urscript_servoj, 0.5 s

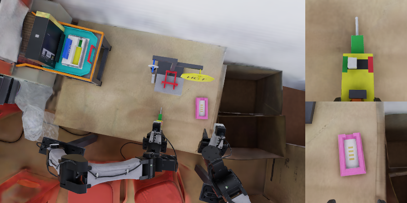R joints 44 71 47 -26 25 27, 282 -221 149, 69 10 -71, 14 -99 0, 40. L joints -75 126 96 -50 -37 -82, 217 -15 63, 63 1 -78, 14 -99 10, 30. Camera 290 26 1010, 6 2 -100, 28 -96 0
servoj([0.7611, 1.2445, 0.8169, -0.4516, 0.4298, 0.4634]) # right
rq_move(144) # right
servoj([-1.3134, 2.1964, 1.6785, -0.8652, -0.6454, -1.4395]) # left
rq_move(172) # left

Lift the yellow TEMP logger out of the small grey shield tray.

servoj([0.7613, 1.2433, 0.8229, -0.4589, 0.4350, 0.4646]) # right
rq_move(145) # right
servoj([-1.3264, 2.2012, 1.6368, -0.8747, -0.7222, -1.4651]) # left
rq_move(255) # left
